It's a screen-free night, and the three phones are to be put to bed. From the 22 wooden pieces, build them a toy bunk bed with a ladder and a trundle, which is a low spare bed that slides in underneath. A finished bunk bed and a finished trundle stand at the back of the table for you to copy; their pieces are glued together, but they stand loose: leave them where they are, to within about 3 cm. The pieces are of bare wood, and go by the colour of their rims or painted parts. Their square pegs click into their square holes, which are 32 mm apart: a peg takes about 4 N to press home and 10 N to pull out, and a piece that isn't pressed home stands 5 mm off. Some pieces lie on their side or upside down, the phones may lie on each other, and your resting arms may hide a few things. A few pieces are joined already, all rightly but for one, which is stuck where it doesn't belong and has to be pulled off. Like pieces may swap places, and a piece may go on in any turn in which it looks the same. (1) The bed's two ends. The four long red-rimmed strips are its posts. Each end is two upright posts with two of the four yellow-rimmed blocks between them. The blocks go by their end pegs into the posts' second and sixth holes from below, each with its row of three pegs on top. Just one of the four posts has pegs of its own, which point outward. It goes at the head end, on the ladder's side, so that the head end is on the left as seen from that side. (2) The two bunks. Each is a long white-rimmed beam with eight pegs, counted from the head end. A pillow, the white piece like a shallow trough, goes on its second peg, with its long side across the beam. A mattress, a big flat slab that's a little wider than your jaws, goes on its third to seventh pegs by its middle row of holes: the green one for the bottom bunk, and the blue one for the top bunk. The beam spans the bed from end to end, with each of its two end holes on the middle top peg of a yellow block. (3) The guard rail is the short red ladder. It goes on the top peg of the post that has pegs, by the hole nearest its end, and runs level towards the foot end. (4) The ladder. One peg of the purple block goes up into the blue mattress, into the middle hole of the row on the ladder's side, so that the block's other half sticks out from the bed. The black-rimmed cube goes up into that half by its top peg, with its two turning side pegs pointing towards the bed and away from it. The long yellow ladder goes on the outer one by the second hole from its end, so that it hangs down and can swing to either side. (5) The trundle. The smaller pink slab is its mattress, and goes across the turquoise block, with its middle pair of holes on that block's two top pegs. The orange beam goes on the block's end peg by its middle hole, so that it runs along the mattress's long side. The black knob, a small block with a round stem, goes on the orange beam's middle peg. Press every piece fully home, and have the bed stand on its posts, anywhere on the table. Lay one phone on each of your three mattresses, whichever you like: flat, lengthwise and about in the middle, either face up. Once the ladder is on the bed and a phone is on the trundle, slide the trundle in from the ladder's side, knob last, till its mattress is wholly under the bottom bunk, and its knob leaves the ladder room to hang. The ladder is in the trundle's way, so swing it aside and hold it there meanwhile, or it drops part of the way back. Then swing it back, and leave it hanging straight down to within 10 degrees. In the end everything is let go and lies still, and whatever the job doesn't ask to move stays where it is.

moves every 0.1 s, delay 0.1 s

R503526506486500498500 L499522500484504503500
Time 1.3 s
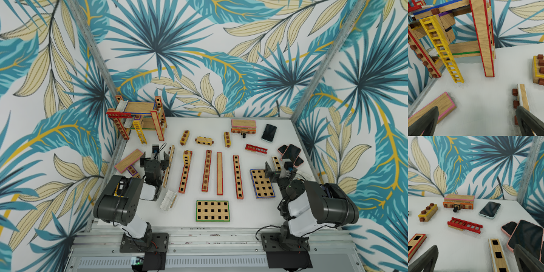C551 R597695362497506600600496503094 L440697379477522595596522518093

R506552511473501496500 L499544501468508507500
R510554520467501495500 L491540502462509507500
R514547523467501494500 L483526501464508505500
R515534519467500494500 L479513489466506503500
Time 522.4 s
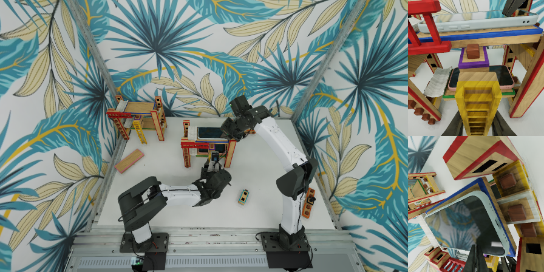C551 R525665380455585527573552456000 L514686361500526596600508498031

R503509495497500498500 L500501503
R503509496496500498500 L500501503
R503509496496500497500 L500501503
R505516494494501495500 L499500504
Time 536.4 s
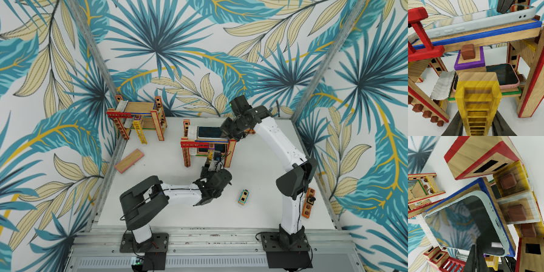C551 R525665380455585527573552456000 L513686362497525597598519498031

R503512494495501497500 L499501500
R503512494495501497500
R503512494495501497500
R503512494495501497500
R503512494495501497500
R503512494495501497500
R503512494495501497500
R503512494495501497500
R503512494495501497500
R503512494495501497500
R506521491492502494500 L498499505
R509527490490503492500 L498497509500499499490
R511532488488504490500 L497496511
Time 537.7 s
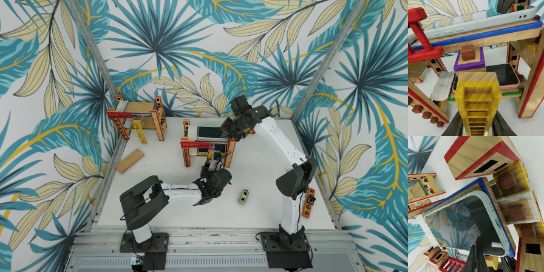C551 R525665380455585527573552456000 L513686363498525597598519497031

R511532488488504490500 L497496509
R512536487487503489500 L497494509501497499490
R513539485486503488500 L496493509502496498490
R514542484485503487500 L496492510502496498490
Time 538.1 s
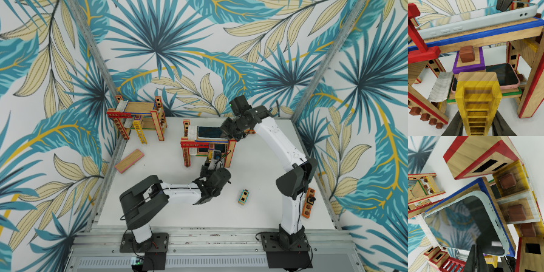C551 R525665380456585527573552456000 L513687363499526597598519496031

R515544484484503486500 L495492510502496498490
R516546483483504486500 L495491511502496497490
R517549481482504485500 L495491511502495497490
R518551481481504484500 L494490511503495497490
R518549481481504485500 L494490511503495498490
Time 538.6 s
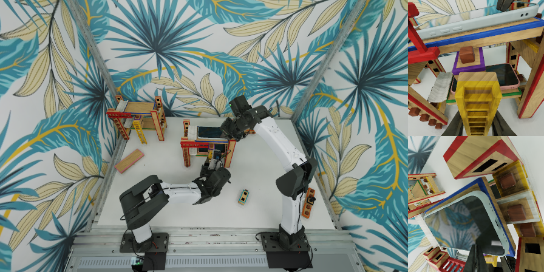C551 R525666380456585527573552456000 L513687363499526597598519496031

R518549481481504485500 L494490510503495498490
R518550481481504485500 L494490510503495497490
R518550481481504485500 L494490511503495497490
R518549481481504485500 L494490510503495497490
R518549481481504485500 L495490510503495497490
R518549481481504485500 L495490510503495497490
R518550481481504485500 L495490510503495497490
R518550481481504485500 L495490510503495497490
R518549481481504485500 L495490510503495497490
R518549481482504485500 L495490510502495497490
R518549482482504485500 L495490510502495497490
R518549482482504485500 L495490510502495497490
R518548481482504485500 L495490510503495497490
R518549481481503485500 L495490510503495497490
R500500500500500500500 L500500500500500500490
hold
R501504499
R501504499
R501507498497501498500 L500499500
R502510497496501498500 L500499499
R502513497495502497500 L500498498
R503516496494502496500 L500498497
R503516496494502496500 L500497497
R503516496494502496500 L500497497
R503516496494502496500 L500497497
R503516496494502496500 L500497497
R503516496494502496500 L500497497
R503516496494502496500 L500498497
R503516496494502496500 L500498498
R503516496494502496500 L500498498
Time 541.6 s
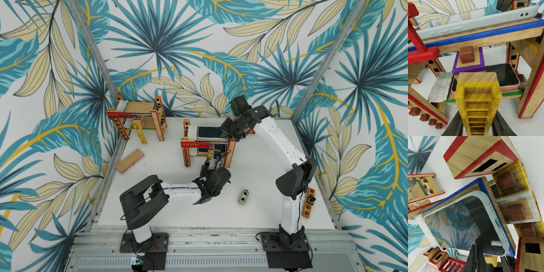C551 R525665380456586527573552456000 L513687363498526596598519496031

R503516496494502496500 L500498499
R503516496494502496500 L500498499
R503516496494502496500
R503516496494502496500 L500498500
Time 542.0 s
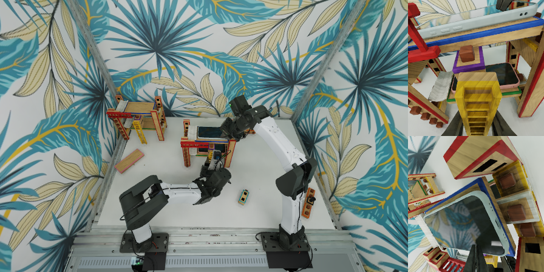C551 R525665380456586527573552456000 L513687363498527596598519496031

R503516496494502496500
R503516496494502496500
R507527491490503493500 L497497506502498499490
R511535488487503490500 L495496510503497498490
R512538486486503490500 L495495512504497498490
R514544484484503488500 L493493514504496497490
R516548482482503486500 L492492515505496496490
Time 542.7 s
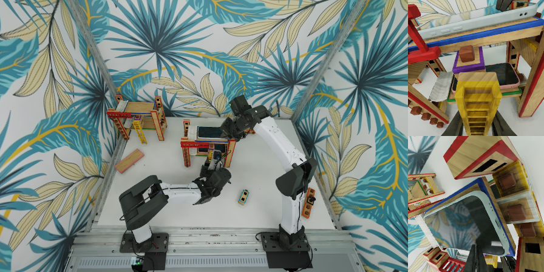C551 R525665380456586527573552456000 L513686363498526596598520496031

R517550481481503485500 L492491516505495495490
R518552480480503484500 L491490516505494494490
R519555479479503484500 L491490516506494494490
R520557477478503483500 L491490516506494494490
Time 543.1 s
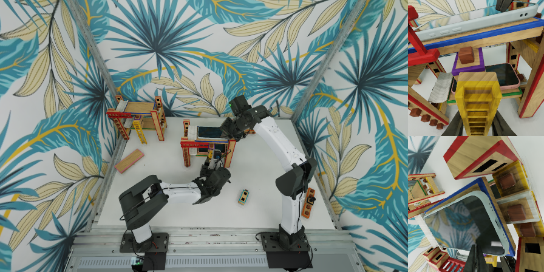C551 R525665380456586527573551456000 L513686364499527596598520496031

R521559477478503482500 L491490515506494494490
R522562476477504481500 L491490515506494494490
R523564475476504481500 L491490515506494494490
R523564475476504481500 L491490515506494494490
R523564475476504481500 L491490515506494494490
R523564475476504481500 L491490515506494494490
R523564474476503481500 L491490515506494494490
R523564475476504481500 L491490515506494494490
R523564475476504481500 L491490515506494494490
R523564475476504481500 L491490515506494494490
R523564475476504481500 L491490515506494494490
R523564475476504481500 L491490515506494494490
R523564475476504481500 L491490515506494494490
R523564475476503481500 L491490515506494494490
R523564475476504481500 L491490515506494494490
R523564475476504481500 L491490515506494494490
R500500500500500500500 L500500500500500500490
hold
R501503499
R501505499
R501508498497501498500 L499500500
R502511497496501498500 L499500499
R502513496495502497500 L500500497
R502516495494502497500 L500500496
R502517495494502496500 L500500496
R502516495494502496500 L499499498
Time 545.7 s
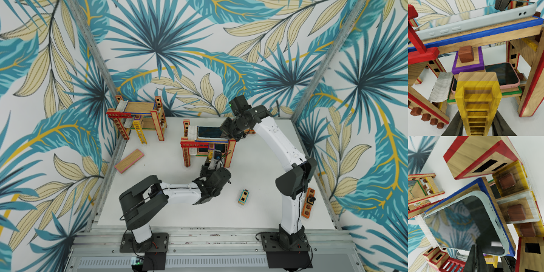C551 R525665380456586527573552456000 L513686363499527596598521496031

R502516495494502496500
R502516495494502496500
R502516495494502496500
R503516495494502496500
R503516495494502496500
R502516495494502496500
R503516495494502496500
R503516495494502496500
R502516495494502496500
R502516495494502496500
R502516495494502496500
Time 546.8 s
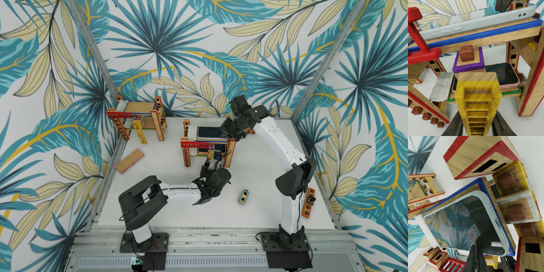C551 R525665380456586527573552456000 L513686363499526596598520496031

R503516495494502496500
R507527491490502493500 L497499507502499499490
R511536487487503490500 L495497513504497498490
R512538487486503490500 L495496514504497499490
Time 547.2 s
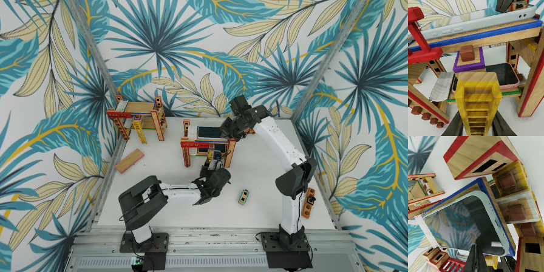C551 R525665380456586527573552456000 L513686363499526597598519496031

R514544484484503488500 L494495516504496498490
R516549482482503486500 L492494517505495497490
R518551480481503485500 L491492517505494496490
R519553480480503484500 L491492517505494496490
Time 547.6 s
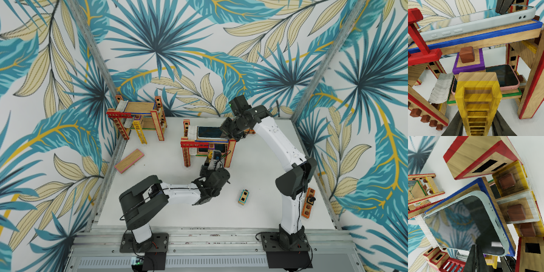C551 R525665380456586527573552456000 L513686363500524597598519496031

R520556478479503483500 L491492515505493497490
R521559477478504483500 L492493515506493497490
R522561476477504482500 L492493513506493497490
R523563475476504481500 L492492513506493497490
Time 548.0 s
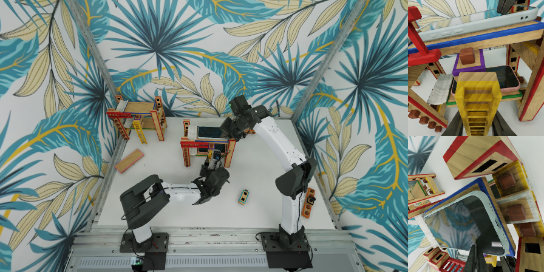C551 R525665380456586527573552455000 L513686364499523597598519496031

R522563475476503481500 L492492512506494497490
R523562475476503481500 L492493512507494498490
R523562475476503481500 L491493512507495498490
R523562475476503481500 L491492513507496498490
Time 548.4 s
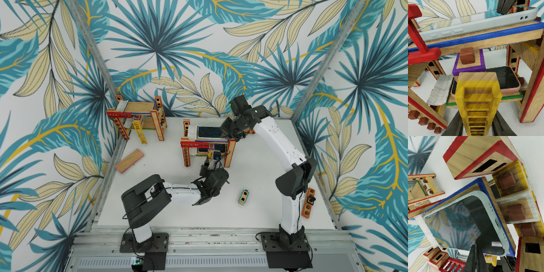C551 R525665380456586527573552455000 L513687364500521598598519496031

R522562475476504481500 L491491513505496498490
R522562475476504481500 L491491513504496497490
R522562475476503481500 L491491512502494497490
R523562475476503481500 L492491512501494496490
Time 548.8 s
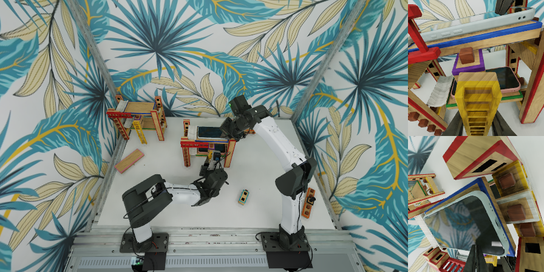C551 R525665380456586527573551455000 L513687364500520598598519495031

R523562475477503481500 L492490512501493496490
R522562475477503481500 L492490512500493497490
R522562475477504481500 L492490512501493498490
R522562476476504481500 L492490512501494498490
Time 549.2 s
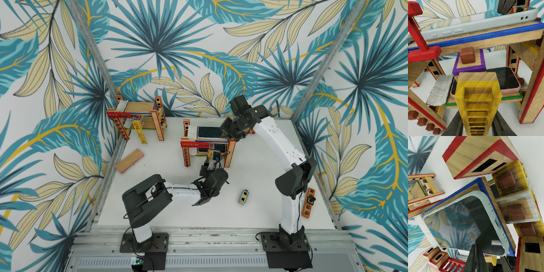C551 R525666380456586527573551455000 L513687364500522598598518496031

R523562476477504481500 L492490512502494498490
R523562476477503481500 L492490512502494498490
R523562476477503481500 L492490512502494499490
R522562476477503482500 L492490512502494499490
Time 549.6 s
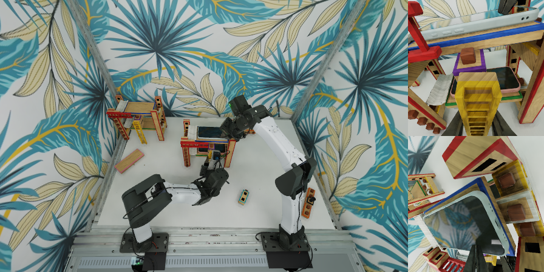C551 R525666380456586527573551455000 L513687364500522598598517497031

R522562476477504482500 L492490512502494499490
R522562476477504482500 L492490512502494499490
R523562476477504481500 L492490512502494499490
R522562476477503481500 L492490512502494499490
R522562476477503481500 L492490512502494499490
R522562476477503481500 L492490511502494499490
R523562476477504481500 L492490512502494498490
R500500500500500500500 L500500500500500500490
hold
R501503499
R501505499
R501508498497501498500 L499500500499500500490
R501511497496501498500 L499500498498500500490
R502514496495501497500 L499500497497500500490
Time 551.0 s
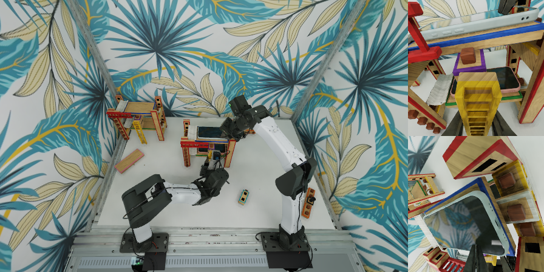C551 R525665380456586527573551455000 L513687364500522598598517497031

R502516495494502496500 L499500496496500501490
R502517495494502496500 L499501496496499501490
R502517494494502496500 L500502497497499502490
R502517495494502496500 L499502497498499503490
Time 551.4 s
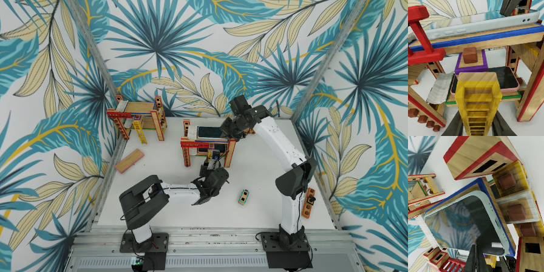C551 R525665380456586527573552455000 L513686364500524597599515496031

R502517495494501496500 L499502498498500503490
R502517494494501496500 L499502498498500503490
R502517495494501496500 L499502497498500503490
R502517495494502496500 L499502498499500503490
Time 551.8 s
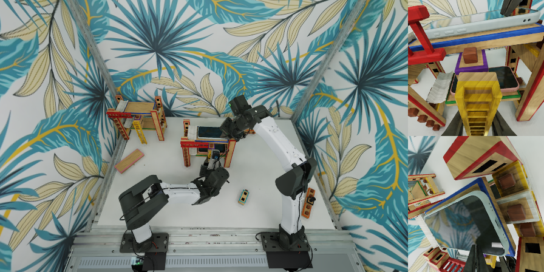C551 R525665380456586527573552455000 L513686364500525597599515496031

R502517495494502496500 L498502498499499503490
R502517495494502496500 L498502499
R502517495494501496500 L498502499
R502517494494501496500 L498502499
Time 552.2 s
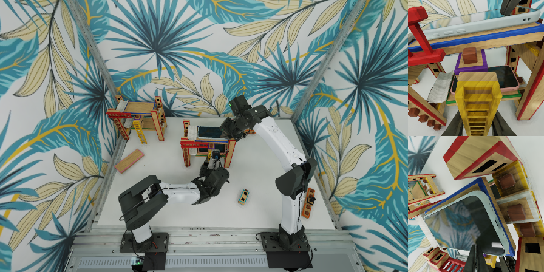C551 R525665380456586527573552455000 L513686364500526597599516496031

R502517495494501496500 L498502499
R502517495494502496500 L498502499
R502517495494501496500 L499501499
R502517495494501496500
R502517495494502496500
R502517494494501496500 L499501499
R502517495494501496500 L499501499
R500505497497501499500 L499501499500499501523
R499495499499501501500 L499501499500499501523
R498495499 L499501499500499500521
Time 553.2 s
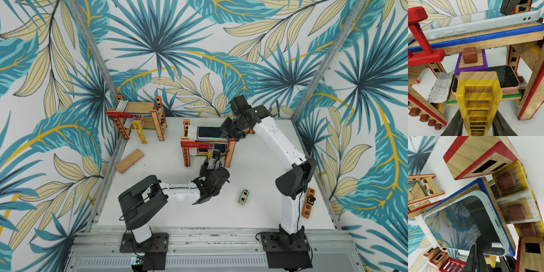C551 R525665380456586527573551455000 L511687363496526596598521499053

R498495499 L506499501501502497500
R498495499 L509498501501504495500
R498495499 L509498502501504495500
R498495499 L508499501500504496500
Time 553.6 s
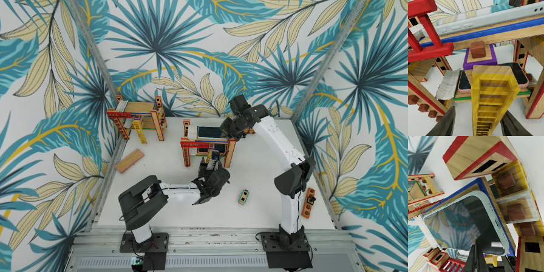C551 R525665380457586526573551455000 L510686363494525597598520500053

R498495499 L508500501500504497500
R498495499 L506501501499503498500
R499495499 L504502500
R498495499 L502502500
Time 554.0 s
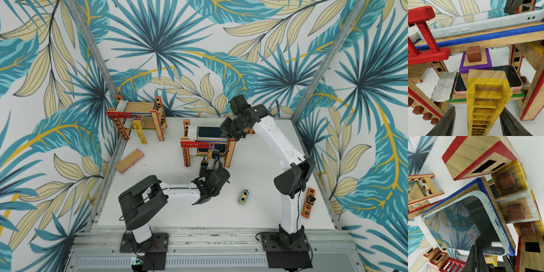C551 R525665380457586526573550454000 L512686363498525597599517498053

R499495499
R499496499
R499496499
R499496499
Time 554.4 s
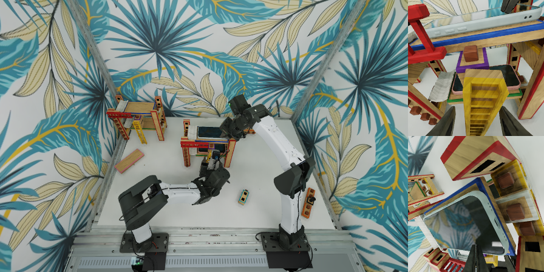C551 R525665380457586526573550453000 L513686363499526597599517497053

R503489494499499500500 L497501489499498502500
R508483488497499498500 L496501478498497503500
R510477489 L495500472498498504500
R508472494 L492496472498498505500
R509472494504498502500 L486494477497499509500
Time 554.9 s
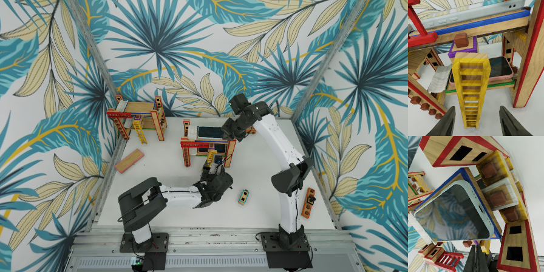C551 R528663375461590519575543449000 L514687356500529596598519494053

R511474492504498502500 L482494480495500513500
R515475488504498502500 L475495484491503520500
R518471484506498502500 L469495487487505525500
R522469477507497502514 L456489494483505527500
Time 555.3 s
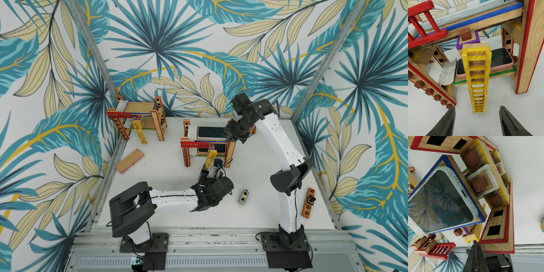C551 R531662370464592513577537448000 L509686351499535594594532489053

R528469469506497501509 L446482500480505528500
R528477470505497501516 L430476501477503527505
R524486473505497501508 L422475496475503527505
R522508474501496498520 L419477492474501525507
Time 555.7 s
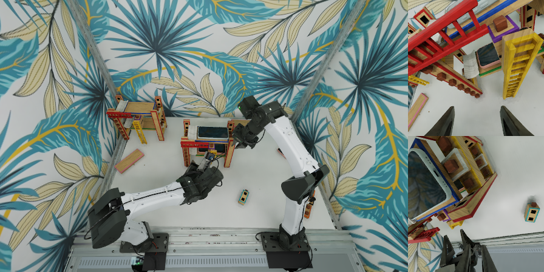C551 R540659358468594508579532447018 L491677353491550586585548481057

R520523475499496497515 L420479491473499523505
R517538480498495496522 L424480500473497520509
R513545485498495497515 L427480508473496517507
R510548488500495498515 L431489517471497514510
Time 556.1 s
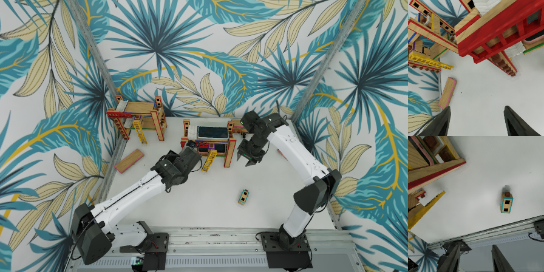C551 R548675344480597490583512446046 L467667356475565572579557476068

R509549487500495499508 L436501524467500513507
R509546486502496501505 L440519527463505509511
R509543486504497502500 L443529528461508505507
R504540490506498504500 L445535525462512498508
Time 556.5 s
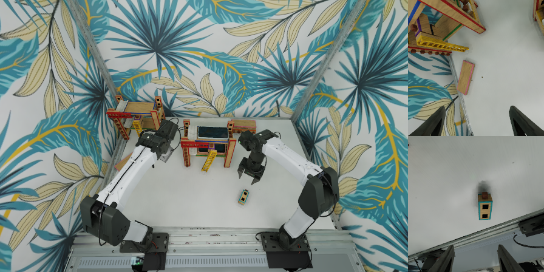C551 R555695331490596474585495448053 L444669369463580547575555464080

R499538494508498505500 L447537523464515493505
R494533498508498505500 L447540518469517488500
R491529498506497505500 L447541514473517485500
R488515506508498506500 L446543508478516482500
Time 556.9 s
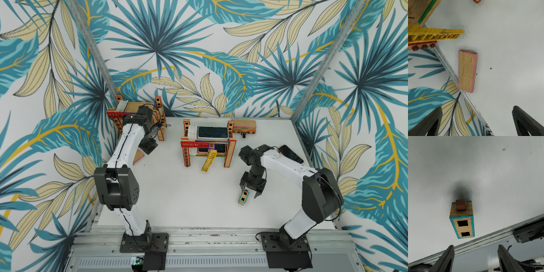C551 R558708323494595468586489450053 L423682379472594521576535444085

R488505512509499507500 L444543506482514481500
R488500515509500507500 L444543503488511482500
R490498514508500507500 L445541502492508484500
R491498512507500506500 L456539501497505488500
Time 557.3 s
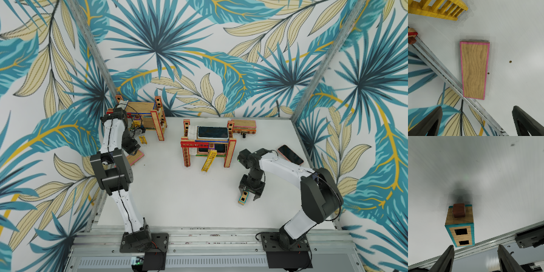C551 R557710323494595470587490451053 L401698382488599508576514437085

R491498511507500506500 L466537503500502491500
R492497510506500505500 L490536496498503493500
R494497507505500505500 L508538490495503493500
R496497505503500503500 L514530488494503494500
